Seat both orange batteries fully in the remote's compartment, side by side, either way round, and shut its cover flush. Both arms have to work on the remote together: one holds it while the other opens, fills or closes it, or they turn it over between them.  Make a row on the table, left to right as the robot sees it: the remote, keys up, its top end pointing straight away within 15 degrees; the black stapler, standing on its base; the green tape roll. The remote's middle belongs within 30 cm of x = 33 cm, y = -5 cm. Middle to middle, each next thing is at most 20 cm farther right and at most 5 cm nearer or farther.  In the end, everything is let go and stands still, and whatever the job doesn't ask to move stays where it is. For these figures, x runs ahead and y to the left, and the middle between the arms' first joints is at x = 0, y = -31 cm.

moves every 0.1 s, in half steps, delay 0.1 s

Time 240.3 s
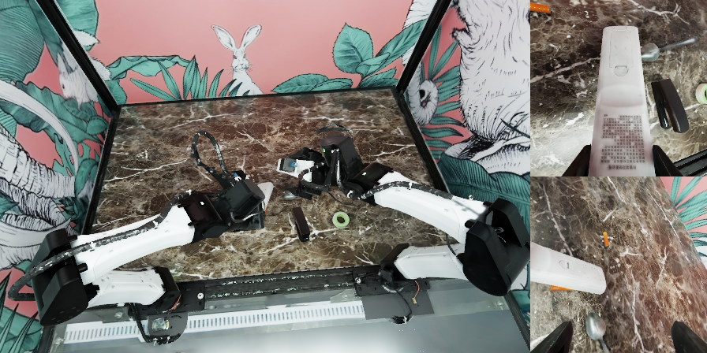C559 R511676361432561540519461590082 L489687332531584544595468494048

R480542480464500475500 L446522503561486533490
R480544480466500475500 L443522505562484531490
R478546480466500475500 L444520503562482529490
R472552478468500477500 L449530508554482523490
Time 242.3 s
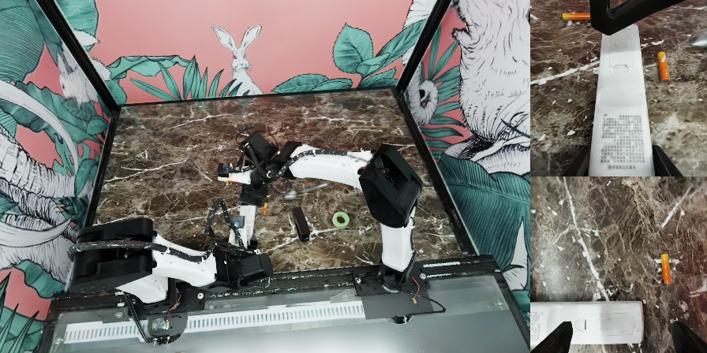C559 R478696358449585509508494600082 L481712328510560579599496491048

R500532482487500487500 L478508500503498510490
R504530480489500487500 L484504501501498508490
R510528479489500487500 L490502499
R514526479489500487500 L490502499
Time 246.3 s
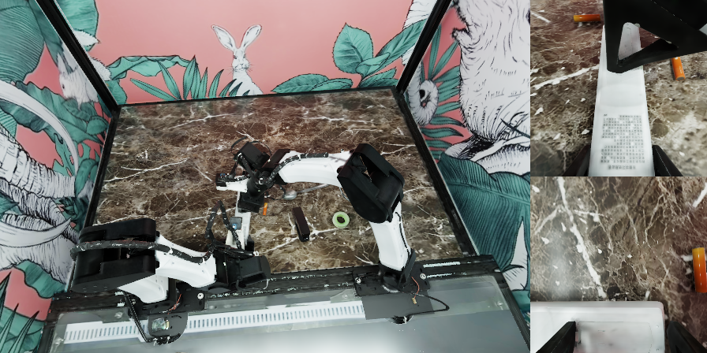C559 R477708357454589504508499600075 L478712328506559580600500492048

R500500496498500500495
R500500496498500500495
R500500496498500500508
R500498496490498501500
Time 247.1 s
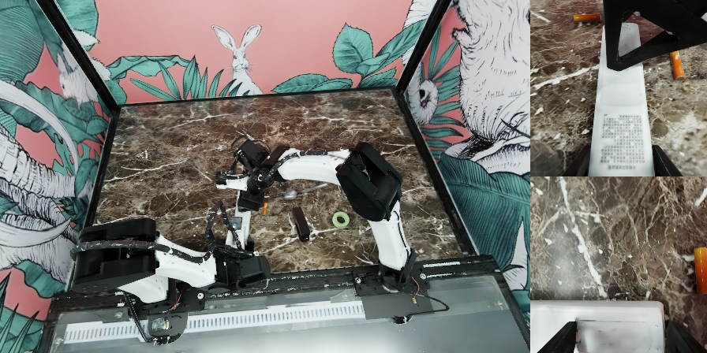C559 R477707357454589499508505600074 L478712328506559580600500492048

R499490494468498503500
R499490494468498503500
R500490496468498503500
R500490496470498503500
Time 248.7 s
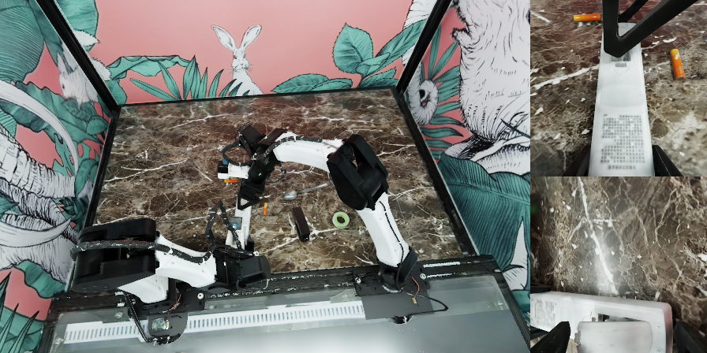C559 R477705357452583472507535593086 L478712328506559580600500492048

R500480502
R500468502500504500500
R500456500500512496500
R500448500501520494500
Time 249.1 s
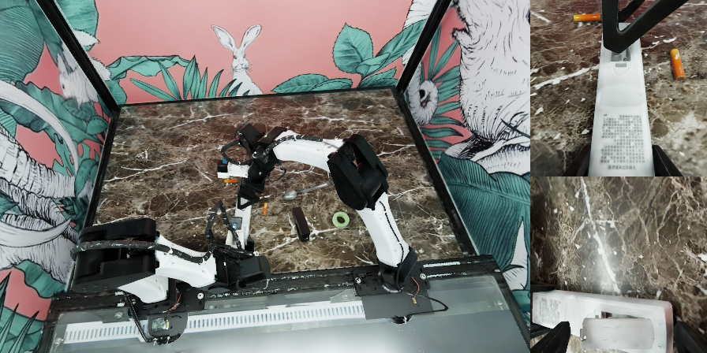C559 R477704356453583471507536593086 L478712328506559580600500492048

R500454500499534488500
R500458502501544484500
R500462502504552480500
R502470504504556478500
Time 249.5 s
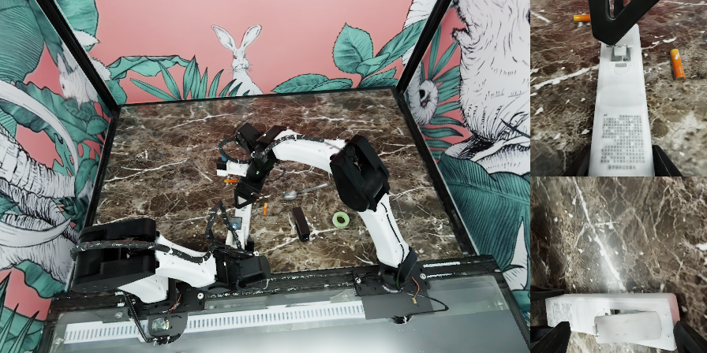C559 R477701355455585474521539590086 L478712328506559580600500492048

R505478506504560476500
R509486509504562474500
R511488511504562474500
R513486511504564474500
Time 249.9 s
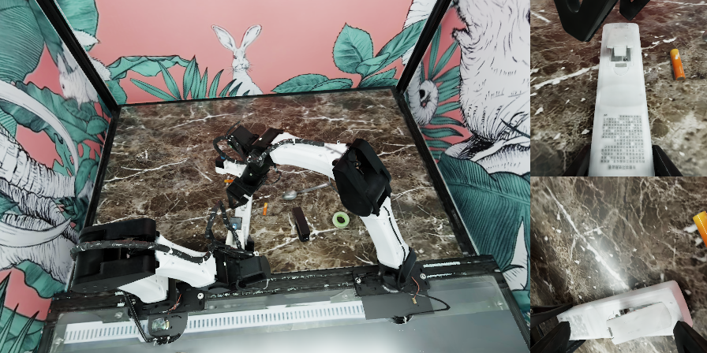C559 R476700354460590482546537581086 L478712328506559580600500492048

R511482511506564476500
R509478513508564477500
R505472516508562479500
R502472518510562479500
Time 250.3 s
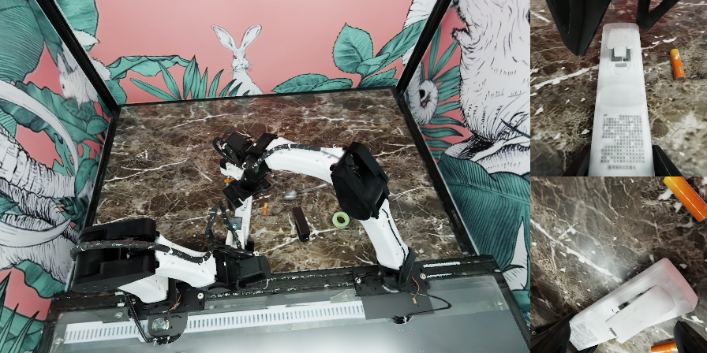C559 R477701352470595489570530565086 L478712328506559580600500492048

R506482519508562479500
R511496513504562474500
R515508509502562472500
R515512509503564470500
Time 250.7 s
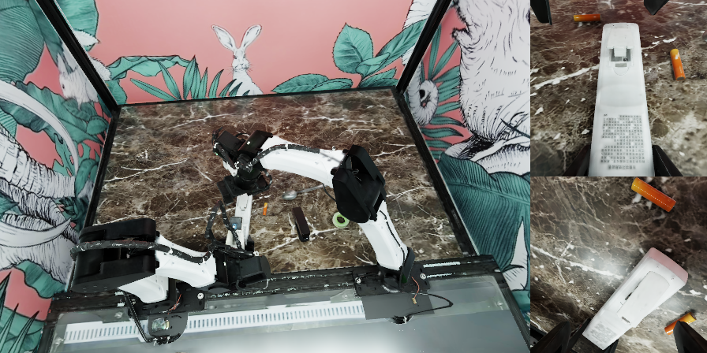C559 R476697352476597496586524545086 L478712328506559580600500492048

R517512507503564468500
R517508509503562470500
R519506508505560470500
R522506506505558470500
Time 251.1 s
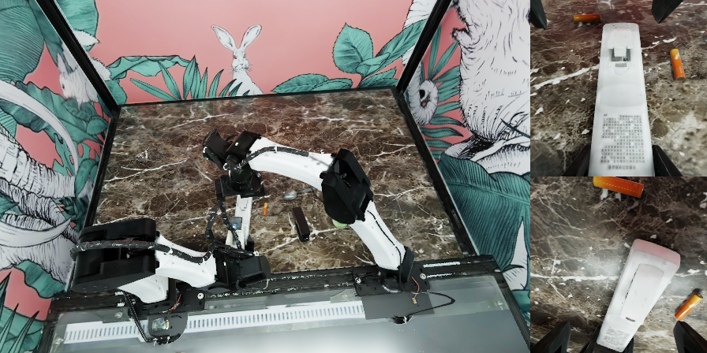C559 R475698352487599497597514520086 L478712328506559580600500492048

R521506508504548472500
R521506508506540476500
R523506508508526481500
R523506510509518485500
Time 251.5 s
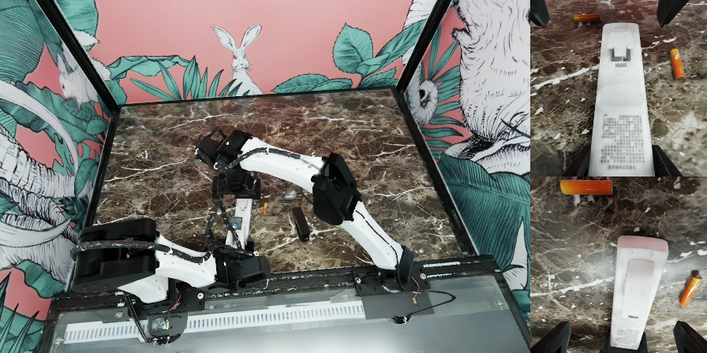C559 R475698352495600497600505499086 L478712328506559580600500492048

R517504511511510489500
R511504513511508491500
R509504513511506493500
R509504513511506493500
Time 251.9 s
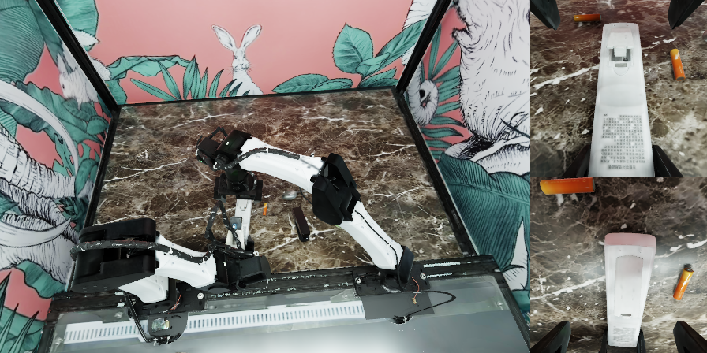C559 R477698351498600497600502495086 L478712328506559580600500492048

R507504513510504495500
R505504510508502495500
R503504506504502496500
R502504504
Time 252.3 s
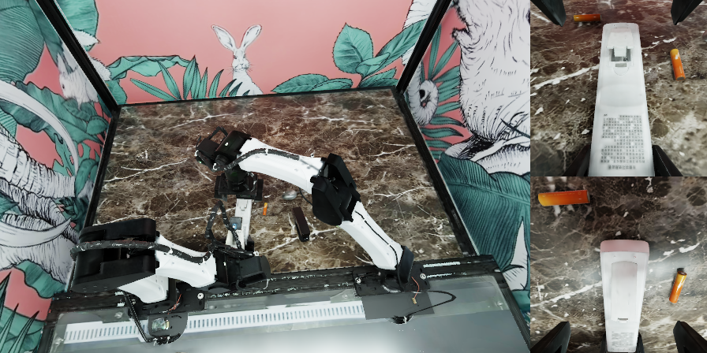C559 R478698353500600501600500493086 L478712328506559580600500492048

hold
hold
hold
hold
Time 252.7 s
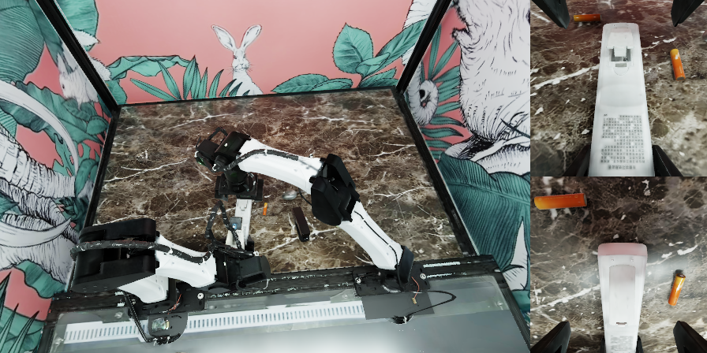C559 R478699353501600501600499493086 L478712328506559580600500492048

hold
R500498500500498502460
R500498500500498502460
R500498498500498500470
R500498498500500500489
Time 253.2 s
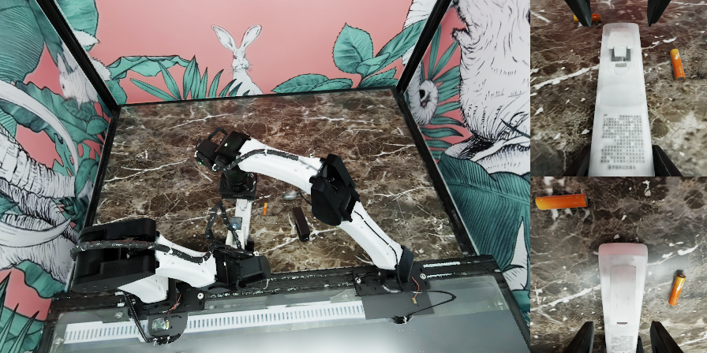C559 R478699353501600501600499493044 L478712328506559580600500492048

R500498498500500500495
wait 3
R500502500
R502506500498500502500
R502516500494500501500
R502522500492500501500
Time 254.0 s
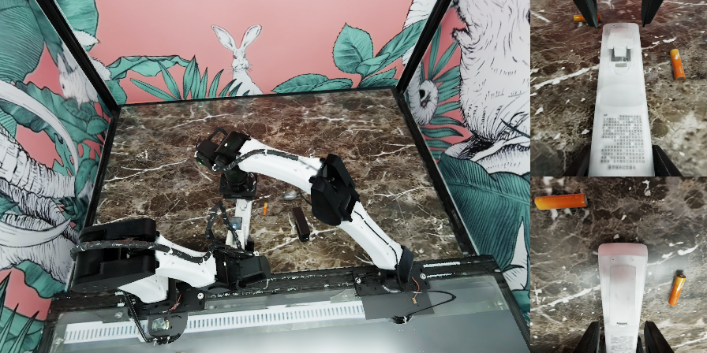C559 R478699353501600501600499493036 L478712328506559580600500492048

R498520500492498503500
R500524502492498501500
R502528502494498501500
R502530502494498499500
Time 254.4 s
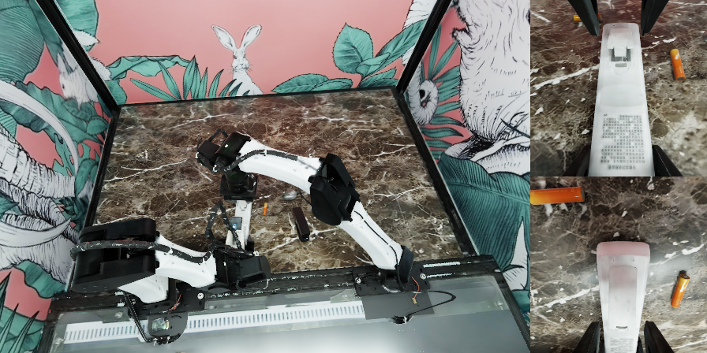C559 R478701352500600499600500493036 L478712328506559580600500492048

R502528500494498499500
R500520502
R500522500
R502520500
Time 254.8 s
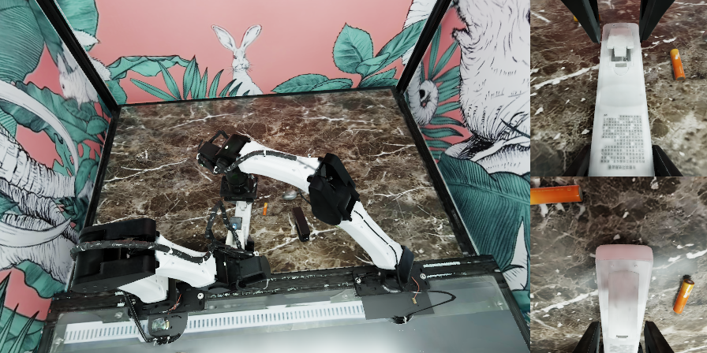C559 R478703353500600499600500494036 L478712328506559580600500492048

R502518500
R502516500
R502514500
R502514500
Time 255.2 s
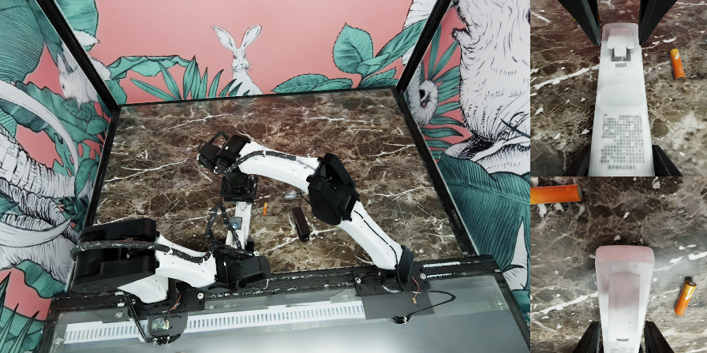C559 R478703353500600499600500494036 L478712328506559580600500492048

R502514500
R502514500
R502512500
R502506500
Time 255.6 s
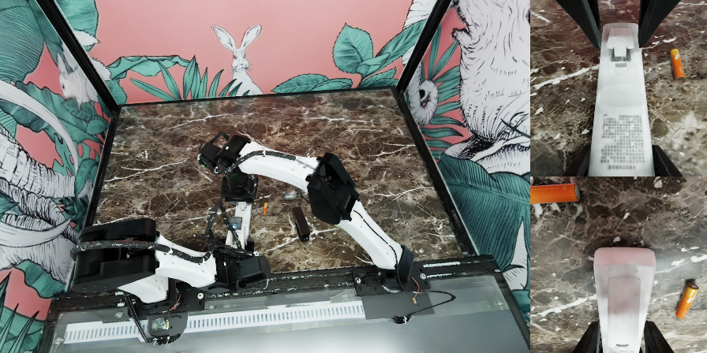C559 R478705353500600497600500494036 L478712328506559580600500492048

hold
hold
R500498500500502500464
R500498500500502500464
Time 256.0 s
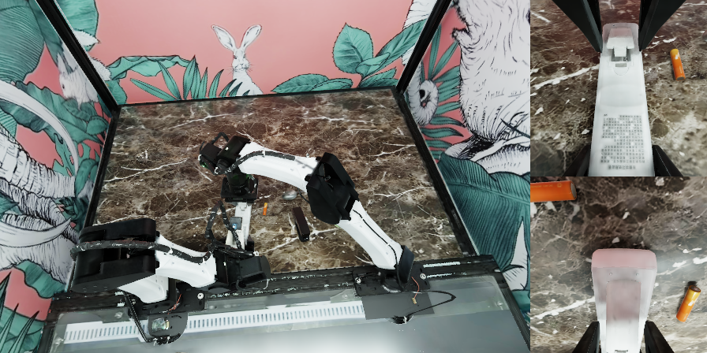C559 R478705353500600496600499494030 L478712328506559580600500492048

R500498500500502500477
R500498500500502500477
R500498500500502500477
R498498498
R498496496
R499492492
R497486488
R501474490
R503460492502502500490
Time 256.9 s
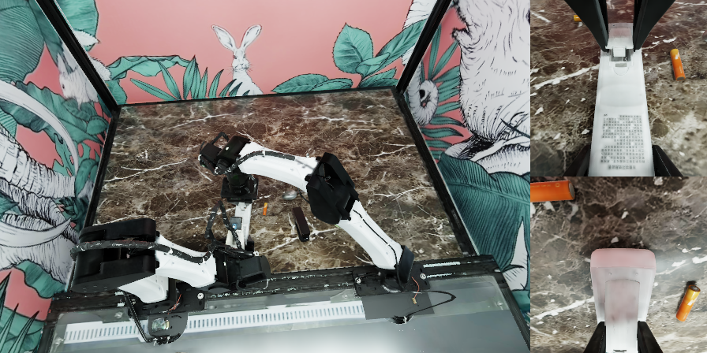C559 R478705352501600496600499494024 L478712328506559580600500492048

R515456509510500501490
R528452526516500501490
R546460548526500500490
R554462569536500503490
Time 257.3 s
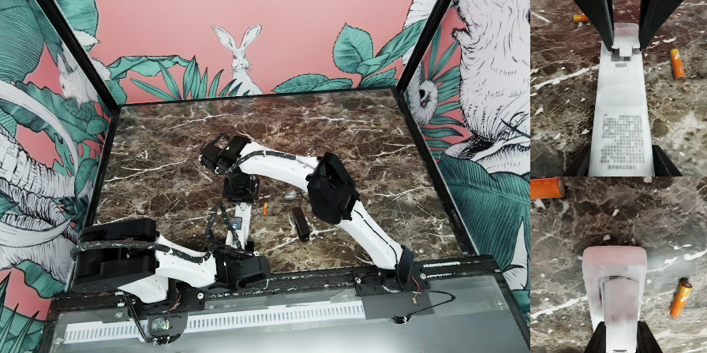C559 R480705352502600496600497494024 L478712328506559580600501492048

R546464572536500503490
R543468582538500503490
R534472579540496505490
R527472562536494505490
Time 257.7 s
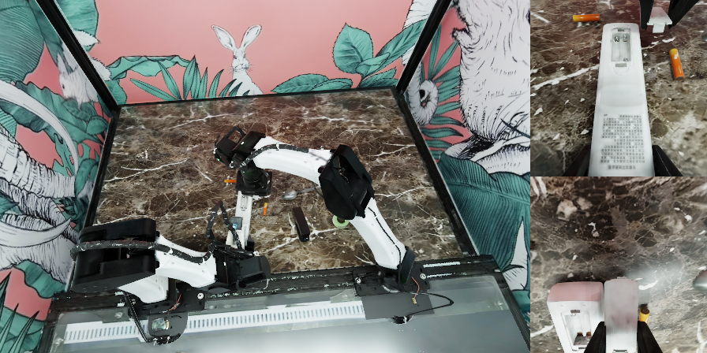C559 R490705361505600507600496491023 L478712328506559580600501492048

R518480554532494507490
R510486553529496508490
R506488545527496508490
R501490536523496508490
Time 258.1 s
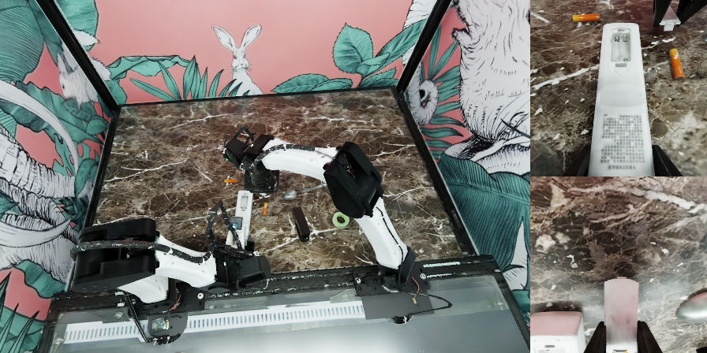C559 R495709366506599515600495492023 L478712328506559580600501492048

R492486529519496508490
R488482525517496507490
R490480523515498507490
R495484518514498505490
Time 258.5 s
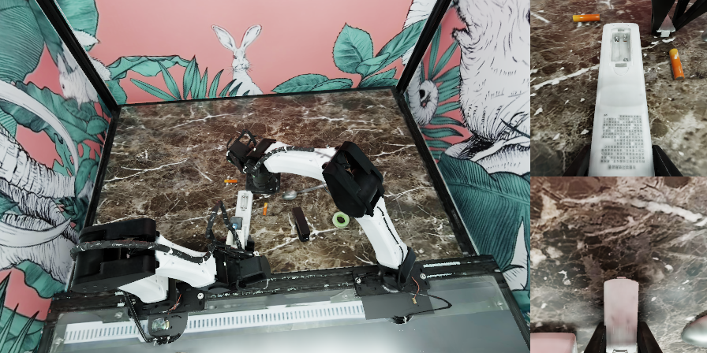C559 R495712368504598519600497493023 L478712328506559580600501492048

R497486516512498503490
R497488516512498503490
R497490516512498503490
R497492516512498503490
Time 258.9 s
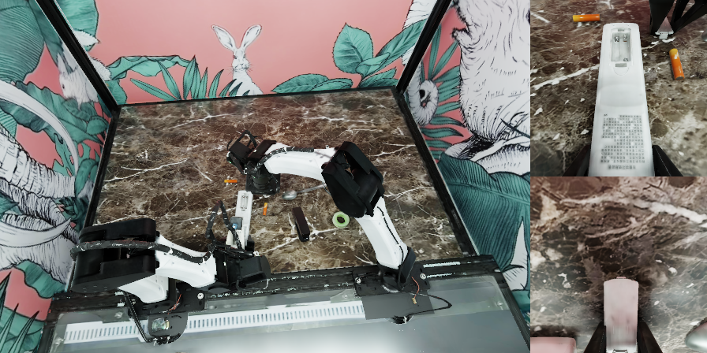C559 R495713368504598520600497493023 L478712328506559580600501492048

R497494516512498503490
R497494516512498503490
R497494516512498503490
R497494516510498501490
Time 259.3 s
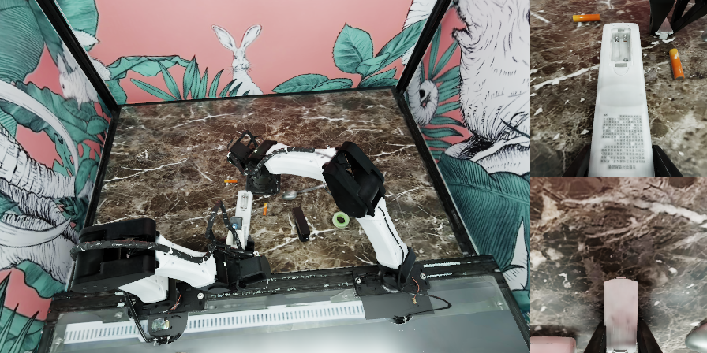C559 R495713368503598520600498493023 L478712328506559580600501492048

R497494516510498501490
R497494516510500501490
R497494516510500501490
R497494516510500501490
R499494512508500501490
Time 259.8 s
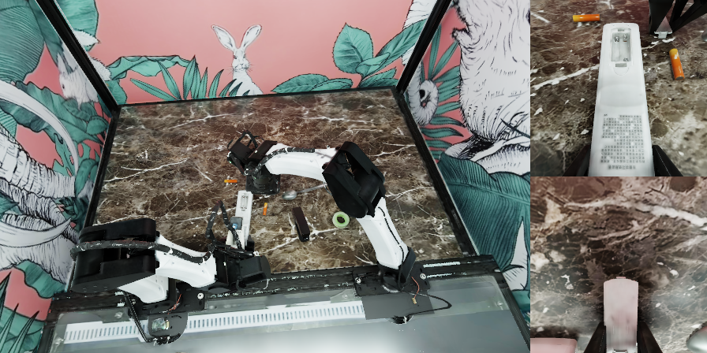C559 R495713369502598522600499493023 L478712328506559580600501492048

R501496506
R502496502
R502496500
R502496500
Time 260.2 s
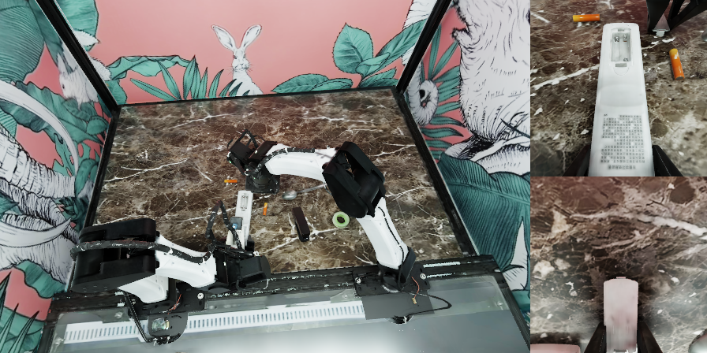C559 R494713370502597524600499493023 L478712328506559580600501492048

R502496500
R502496498
R502496498
R502496498
R502496498
R502496498
R502496498
R502496498
R500496498
R500496498
R500496498
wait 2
R498496500
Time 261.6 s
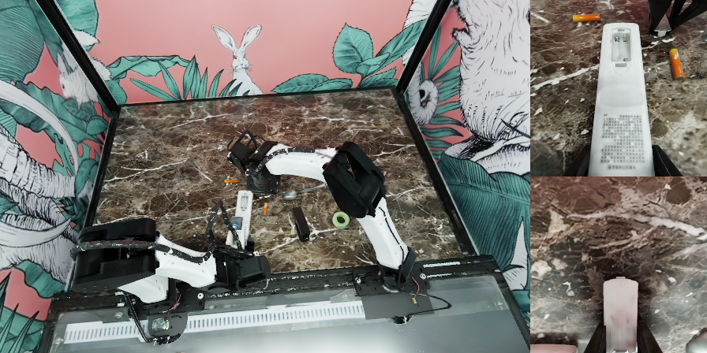C559 R495713370503597524600499493023 L478712328506559580600501492048

R496496502
R496496502
R496496502
R496496502502500502514
R496496502502500502513
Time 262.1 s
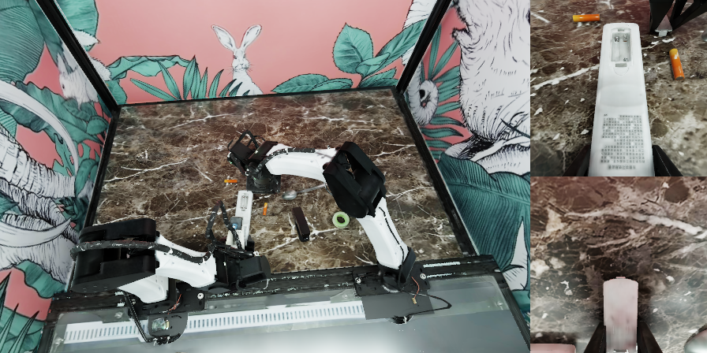C559 R495713370503597524600498493024 L478712328506559580600501492048

R496498502502500502511
R496500502
hold
hold
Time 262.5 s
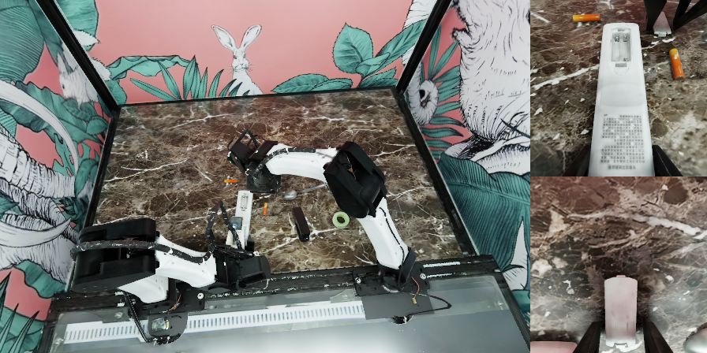C559 R495712370503597525600499493035 L478712328506559580600501492048

R498486502
R498470502
R496440502500494500500
R492414503502490502500
R485420507502476502500
R484442503502466500500
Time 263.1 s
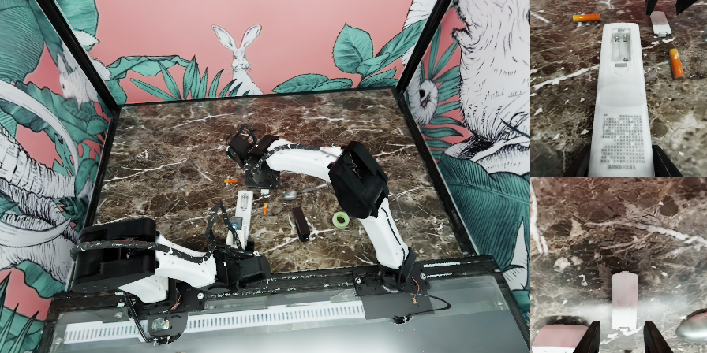C559 R494705371501597526600500496035 L478712328506559580600501492048

R480474500500454498500
R476496500498448496500
R470500501498442500500
R461498507500440502500
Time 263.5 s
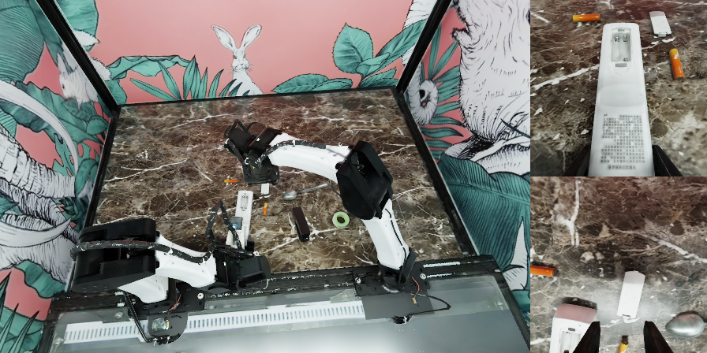C559 R492699371497596527599499516035 L478712328506559580600501492048

R457498510501440506500
R455498512501440506500
R453500514501438506500
R451502514501438506500
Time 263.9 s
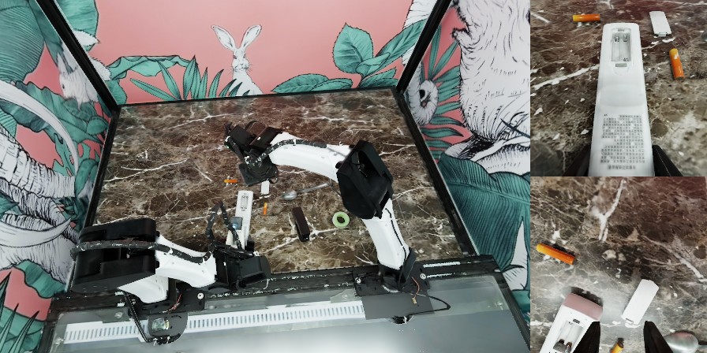C559 R488699372489596525591499542035 L478712328506559580600501492048

R451508514501438506500
R453518510500438504500
R453526510498438502500
R453528508498438502500
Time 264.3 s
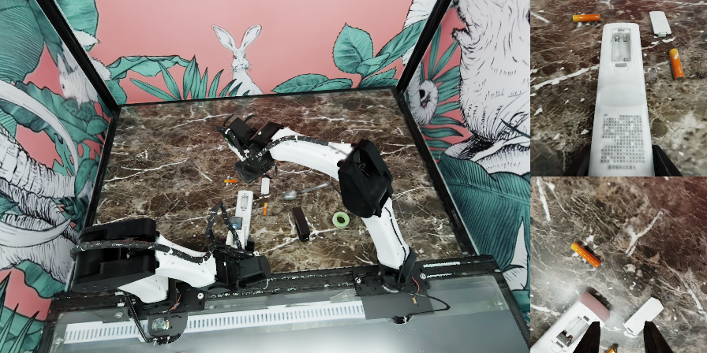C559 R483696373480595523575499566035 L478712328506559580600501492048

R455526508498438502500
R457524504498436502500
R459526505496436502500
R462528501496436502500
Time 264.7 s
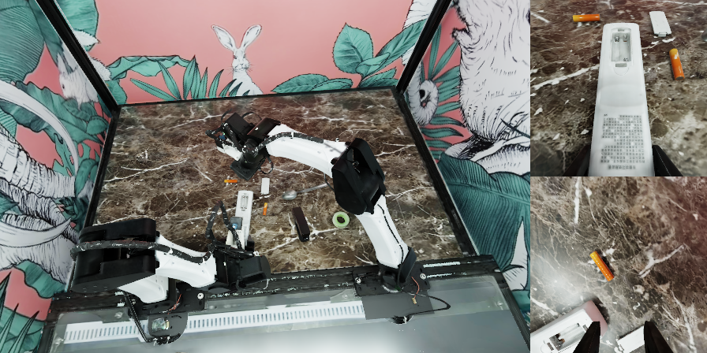C559 R478696376473594519554498584035 L478712328506559580600501492048

R464530497494438499500
R468532493494444499500
R473530492492454499500
R479532490492458497500
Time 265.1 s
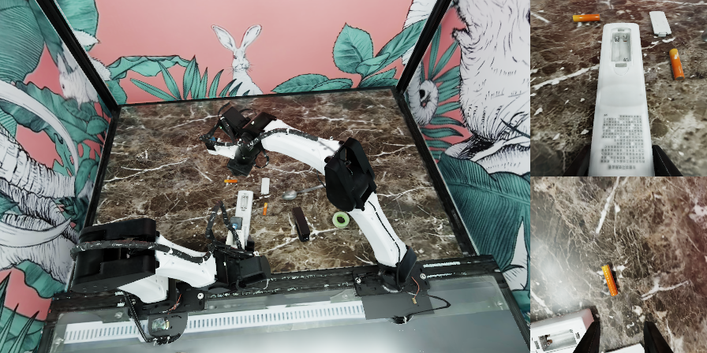C559 R473696377468594513529496596035 L478712328506559580600501492048

R479532492492458497500
R481532492492460499500
R485534491490466499500
R489534487488470497500
